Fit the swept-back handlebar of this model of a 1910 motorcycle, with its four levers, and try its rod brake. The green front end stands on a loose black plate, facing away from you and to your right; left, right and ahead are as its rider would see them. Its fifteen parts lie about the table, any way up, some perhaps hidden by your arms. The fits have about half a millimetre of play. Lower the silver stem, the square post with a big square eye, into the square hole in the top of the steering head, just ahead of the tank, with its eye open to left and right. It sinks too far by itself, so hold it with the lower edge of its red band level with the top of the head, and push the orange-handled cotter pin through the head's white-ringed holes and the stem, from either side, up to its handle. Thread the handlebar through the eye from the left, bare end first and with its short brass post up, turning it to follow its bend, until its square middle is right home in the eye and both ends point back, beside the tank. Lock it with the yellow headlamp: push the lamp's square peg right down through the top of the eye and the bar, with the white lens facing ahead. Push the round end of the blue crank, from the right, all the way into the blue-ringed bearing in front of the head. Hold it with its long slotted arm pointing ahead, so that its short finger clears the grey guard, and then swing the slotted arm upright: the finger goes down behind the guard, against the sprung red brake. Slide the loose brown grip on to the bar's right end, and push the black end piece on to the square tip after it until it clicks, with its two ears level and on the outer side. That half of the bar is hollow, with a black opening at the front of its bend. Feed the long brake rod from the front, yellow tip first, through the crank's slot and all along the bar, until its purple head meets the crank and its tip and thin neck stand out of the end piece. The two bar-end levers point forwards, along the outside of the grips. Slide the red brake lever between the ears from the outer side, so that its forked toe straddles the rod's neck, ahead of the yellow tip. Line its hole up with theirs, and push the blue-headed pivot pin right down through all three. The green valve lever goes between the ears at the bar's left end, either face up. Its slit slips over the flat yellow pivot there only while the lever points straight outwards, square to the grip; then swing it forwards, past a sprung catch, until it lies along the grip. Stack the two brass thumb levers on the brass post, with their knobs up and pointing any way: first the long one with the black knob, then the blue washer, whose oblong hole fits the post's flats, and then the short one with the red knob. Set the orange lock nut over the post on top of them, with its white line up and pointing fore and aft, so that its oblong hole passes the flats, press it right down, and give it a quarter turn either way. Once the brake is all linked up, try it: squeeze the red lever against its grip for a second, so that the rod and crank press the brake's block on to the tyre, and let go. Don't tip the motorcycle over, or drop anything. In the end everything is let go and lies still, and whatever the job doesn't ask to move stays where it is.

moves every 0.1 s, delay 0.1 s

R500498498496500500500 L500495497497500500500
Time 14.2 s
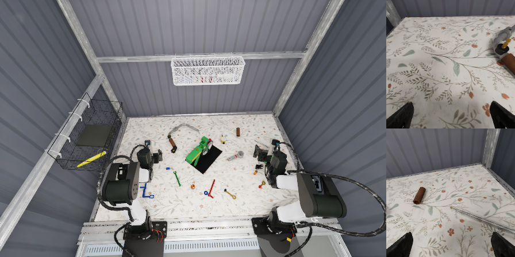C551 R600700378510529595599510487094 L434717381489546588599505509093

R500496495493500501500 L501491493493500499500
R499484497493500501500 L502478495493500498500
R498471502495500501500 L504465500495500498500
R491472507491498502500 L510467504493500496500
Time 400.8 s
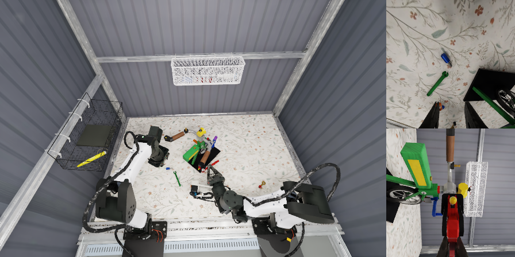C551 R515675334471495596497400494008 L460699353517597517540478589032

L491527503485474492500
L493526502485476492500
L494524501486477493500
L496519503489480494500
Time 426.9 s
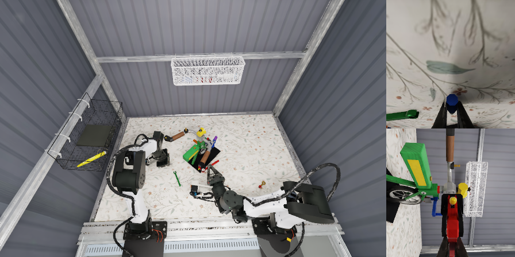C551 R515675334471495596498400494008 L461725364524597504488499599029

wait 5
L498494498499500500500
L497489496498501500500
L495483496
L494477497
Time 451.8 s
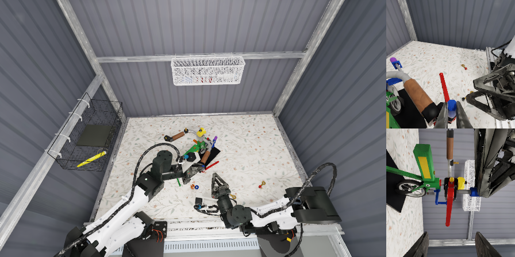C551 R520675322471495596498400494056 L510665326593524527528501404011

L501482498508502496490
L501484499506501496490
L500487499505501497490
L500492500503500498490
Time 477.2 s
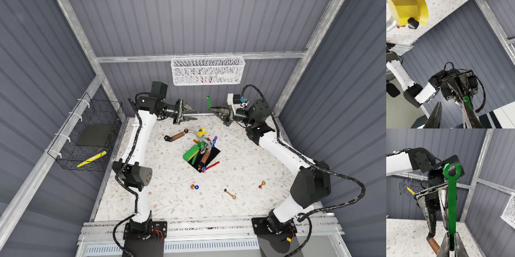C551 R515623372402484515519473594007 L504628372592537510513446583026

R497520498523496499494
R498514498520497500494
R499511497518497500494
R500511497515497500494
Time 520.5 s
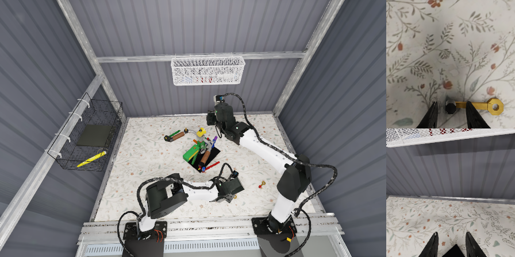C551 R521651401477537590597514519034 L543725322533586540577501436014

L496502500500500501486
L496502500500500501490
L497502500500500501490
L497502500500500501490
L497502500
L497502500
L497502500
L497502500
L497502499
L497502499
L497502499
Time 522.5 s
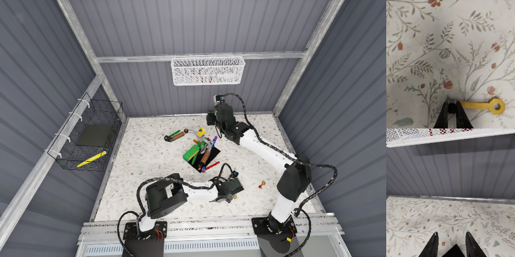C551 R521650401477537590597514519034 L543725322532586540577501436011

L492479495497499505490
L495468492497499504490
L500458488496500502490
L504444482495501499490
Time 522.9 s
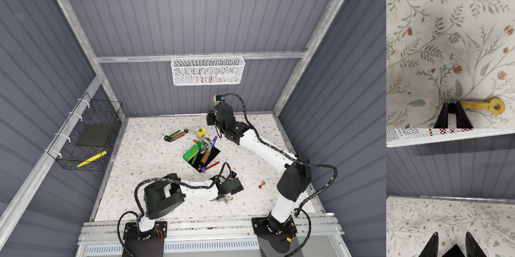C551 R521650401477537590597514519034 L536723319521591536576508436011

L507433477493502496490
L502426471491504494490
L495425468489505494490
L486431468488505495490
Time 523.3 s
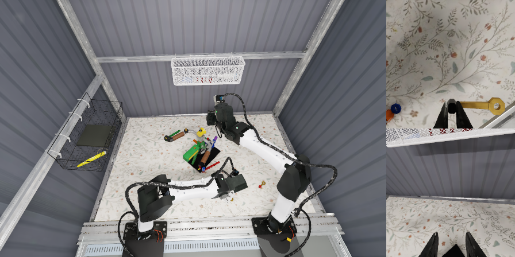C551 R521651401477537590597514519034 L534705313521593529574505433011

L482436468487506495490
L478444469487507496490
L476447471488509496490
L472444480492511495490
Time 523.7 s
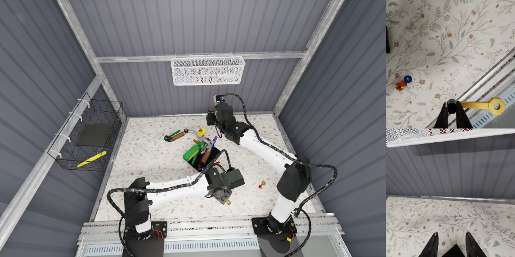C551 R521651401477537590597514519034 L526690305521596517570498429011

L469439489495511493490
L466437506501510491490
L465437517506510490490
L464442526511510491490
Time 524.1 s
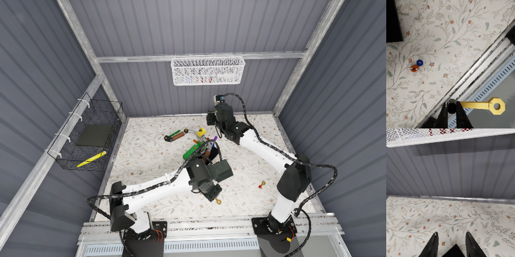C551 R521651401477537590597514519034 L512675307524596515565495424011

L464445530514509492490
L470452530515508493490
L475457528516507494490
L479461527516506495490
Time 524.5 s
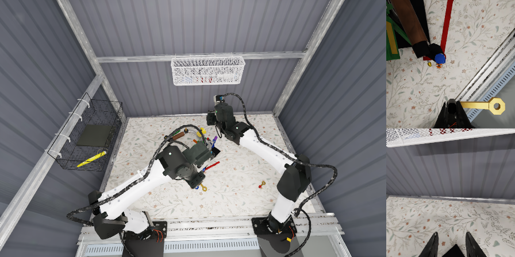C551 R521651401477537590597514519034 L499664316527593523562502421011

L489468520513505495490
L490467523514502495490
L489466527514500495490
L484462534516498495490
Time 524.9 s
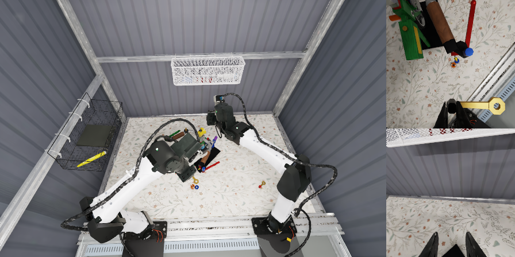C551 R521651401477537590597514519034 L492659322525592530560510421011

L490466526514499494490
L491467527513498494490
L490467530513496495490
L487464537514493494490
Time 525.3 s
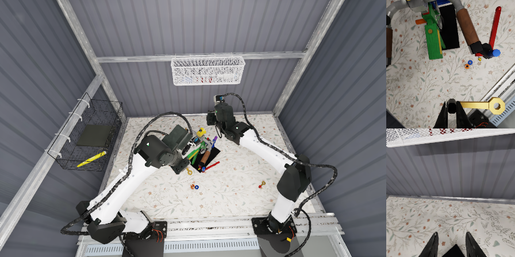C551 R521651401477537590597514519034 L485654330522589539564517425011

L491467543512491494490
L495472546509489493490
L498474549508488492490
L502478550506487490490
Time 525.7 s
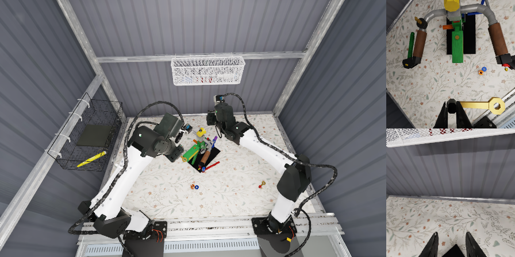C551 R521651401477537590597514519034 L479650342517587546573520435011

L506481550505486489490
L508482552504485487490
L510484538505489488490
L508487537504489487490
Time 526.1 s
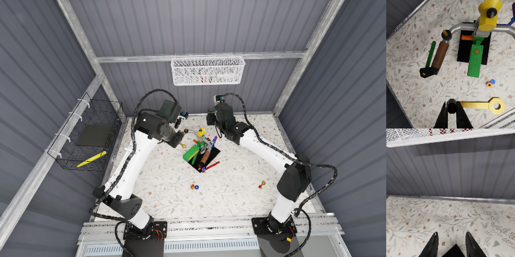C551 R521651401477537590597514519034 L477650357512588547582518445011

L508489539504488486490
L508489549505485485490
L509491540505489487490
L509493539505489487490
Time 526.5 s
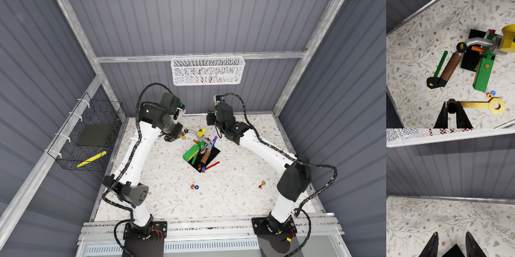C551 R521651401477537590597514519034 L476652367511588545589512456011

L507491542506489486490
L506489547507488486490
L504494546507489487490
L505496539507491489490
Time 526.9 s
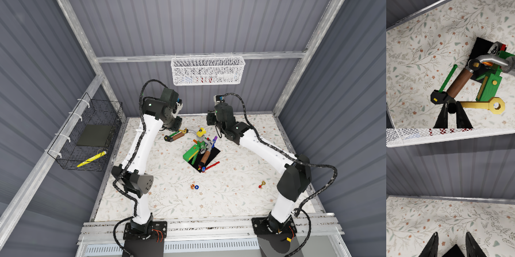C551 R521651401477537590597514519034 L475655377510589545594507466011

L506493533508493489490
L508487532510494490490
L510483528511496490490
L510486524510497491490
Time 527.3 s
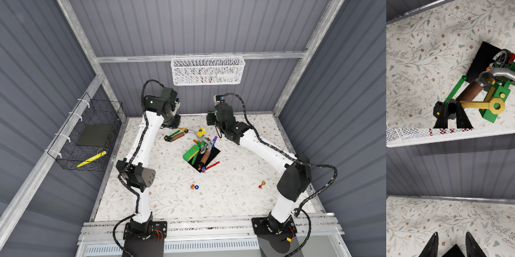C551 R521651401477537590597514519034 L473658382509589545596505471011

L511489520510498492490
L510491518509498492490
L510492515508498492490
L509486513510498492490
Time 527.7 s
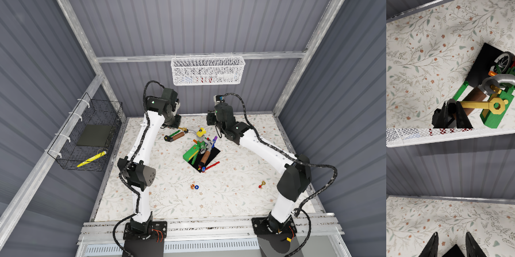C551 R521651401477537590597514519034 L473663383509590542596504472011

L509483512511499492490
L509480511511499492490
L509473512513499492490
L509470512513499492490
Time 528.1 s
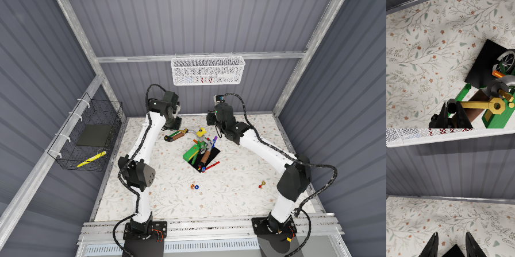C551 R521651401477537590597514519034 L473666383508591541596504472011

L509470511512499492490
L508471511512499492490
L508471511512499492490
L509471511512499492490
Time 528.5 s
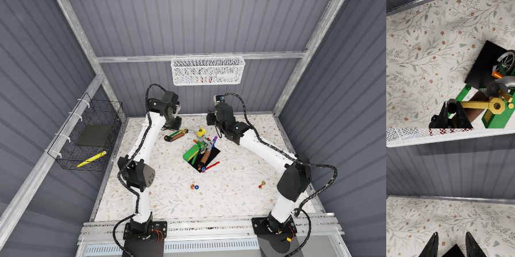C551 R521651401477537590597514519034 L474666384509590542596503472011

L508473510511499493490
L507477509510499494490
L506480509509499495490
L506480509509499495490
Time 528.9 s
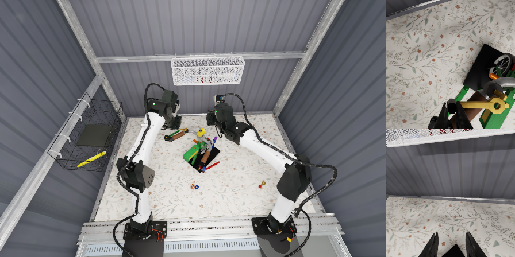C551 R521651401477537590597514519034 L474664384510589544596502473011

L506481509508499495490
L506481509508500495490
L506481509508500496490
L505482509508500496490
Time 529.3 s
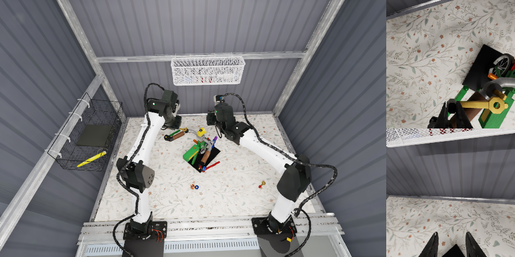C551 R521651401477537590597514519034 L474664384511589544596502473011

L505483508508500496490
L503485508507500496490
L503486508507499497490
L501487506506499498490
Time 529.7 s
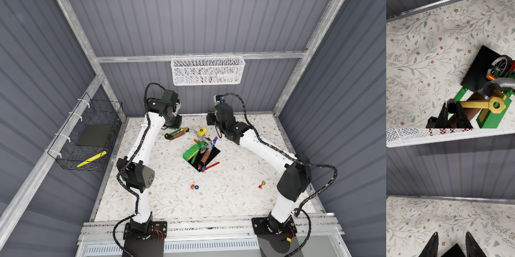C551 R521651401477537590597514519034 L475663385512588546596501473011

L500488505505499498490
L498511493495501503490
L494553487480501510490
L493574490474501513490
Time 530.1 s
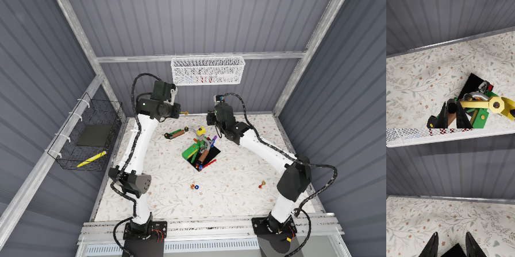C551 R521651401477537590597514519034 L477641389522570568596496474011

L493571489475501512490
L492555486479501511490
L492532484485501508490
L493513484491501505490
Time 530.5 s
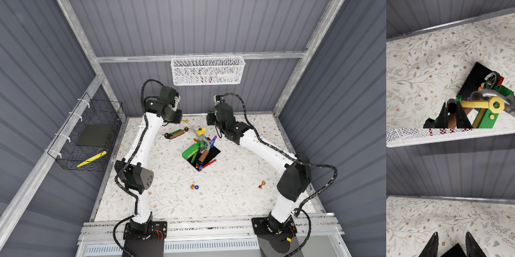C551 R521651401477537590597514519034 L477658390517582555597498474011

L494506486493500503490
L496503489495500502490
L498500493497500501490
L499499497
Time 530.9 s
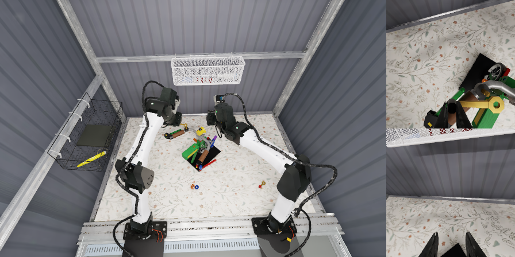C551 R521651401477537590597514519034 L476659386514585551596499474011

hold
hold
hold
hold
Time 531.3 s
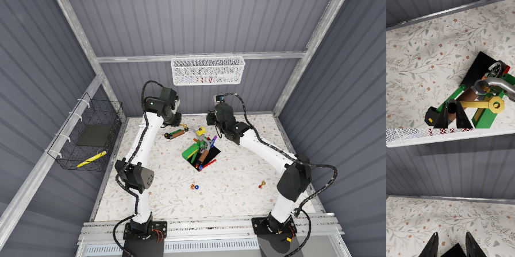C551 R521650401477537590597514519034 L475659386514585550596499474011

hold
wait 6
L501501502501502500490
L502502504500504499490
L503502505500505499490
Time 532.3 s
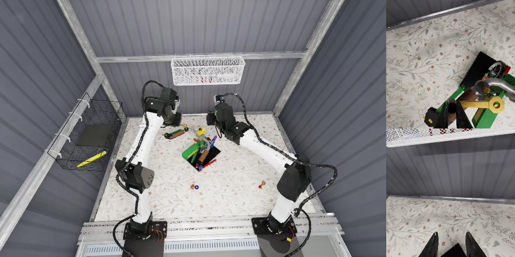C551 R521650401477537590597514519034 L476659386514585550596500473011

L503503506500505499490
L502503506500505499490
L501502506500505499490
L501500507501504498490
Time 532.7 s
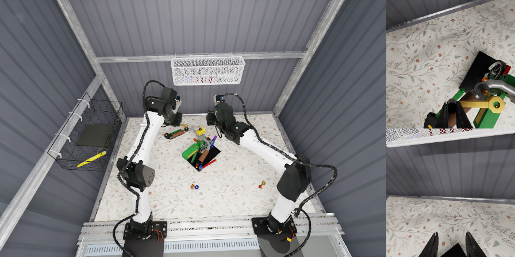C551 R521650401477537590597514519034 L476660388516586549595500469011

L501500507500504498490
L501500505500503499490
L501500503
L500502498
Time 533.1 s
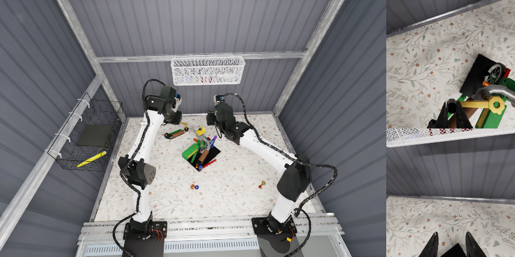C551 R521650401477537590597514519034 L477660390518585550594499467011

L499501497
L499501497
L499502497
L499501497
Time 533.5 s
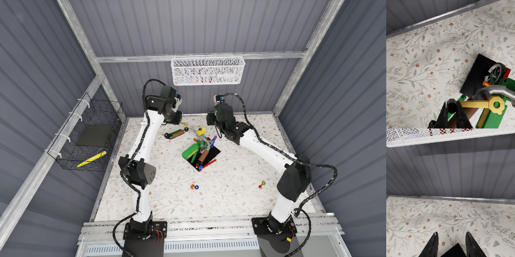C551 R521650401477537590597514519034 L477660390519585550594499466011

L499501498
L499501498
hold
hold
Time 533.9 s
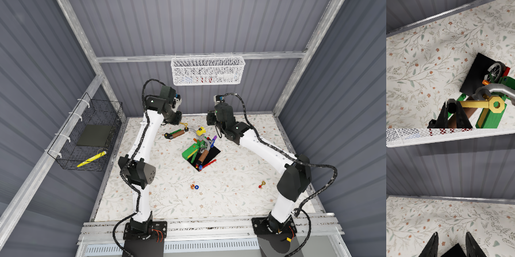C551 R521650401477537590597514519034 L476660390519585549594499466011

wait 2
L500502501501500499490
L501503501
L500504501502499498490
L501497502504499498490
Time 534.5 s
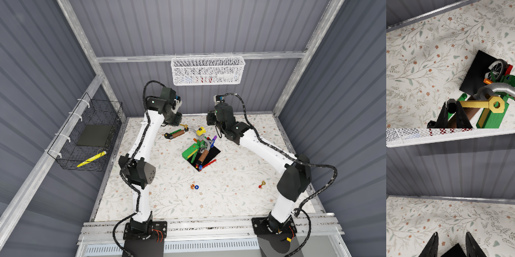C551 R521650401477537590597514519034 L476664390519587546594498466011

L500493501505499498490
L500489502506499498490
L500489500506499498490
L500490500505499498490
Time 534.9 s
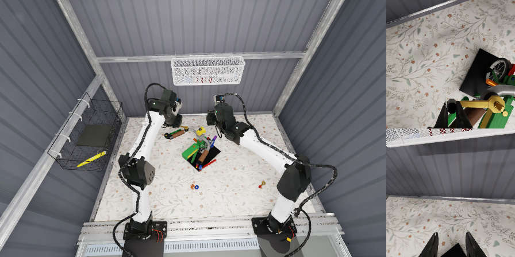C551 R521650401477537590597514519034 L476667390519587545594497466011

L500488500505499498490
L500487500505499498490
L500487500505499498490
L500487500505499498490
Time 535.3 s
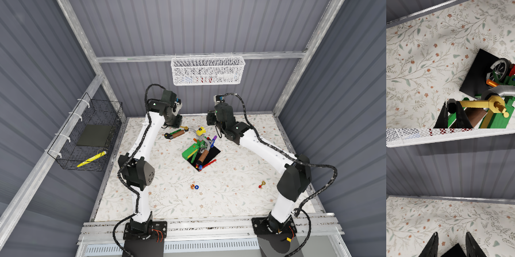C551 R521650401477537590597514519034 L477668390519587545594497466011

L500486500505499498490
L500485500505499498490
L500486500504499498490
L500491500503500499490
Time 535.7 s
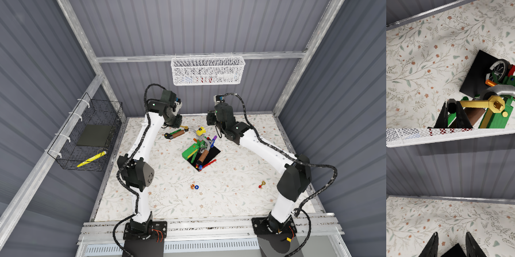C551 R521650401477537590597514519034 L476665389520585548594498466011

L500498501
hold
L500502501
L500502500
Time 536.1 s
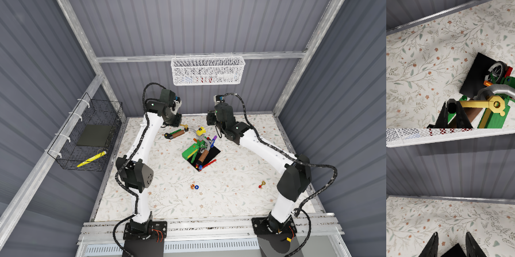C551 R521650401477537590597514519034 L476664390520585549594498466011

L500502500
L500502500
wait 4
L500503501
L500504502501500500490
L500506502
L501506502
L501501502503500499490
L500497501504500499490
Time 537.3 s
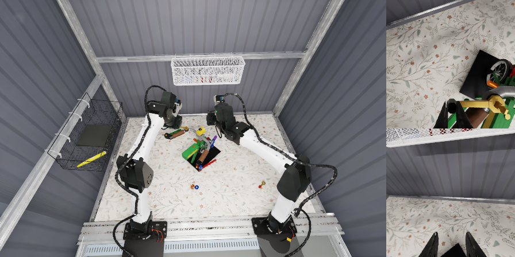C551 R521650401477537590597514519034 L477668390520586548594497466011

L500497500503500499490
L501498501
L501499500
L500501500
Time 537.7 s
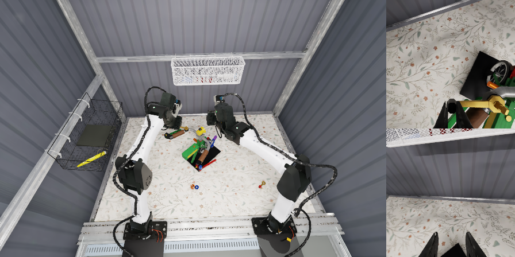C551 R521650401477537590597514519034 L477669390521585549594497465011

hold
hold
hold
hold
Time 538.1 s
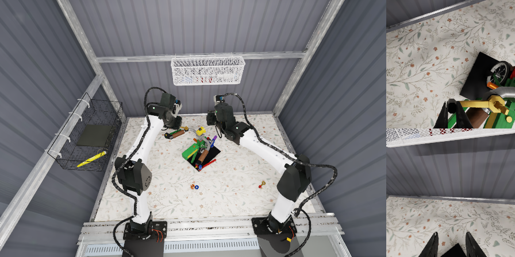C551 R521650401477537590597514519034 L477669390521584550594497465011

L500500499500501501528
L500500500500500501528
L500500500500500500521
hold
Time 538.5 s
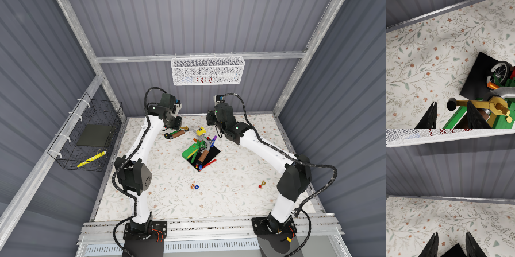C551 R521650401477537590597514519034 L477669390521584550594497465037

R502498491502498496513 L498490494
R503495483503496492513 L496479488
R507493472506493487507 L499474480497498496500
R509488465508491484500 L503469475495496491500
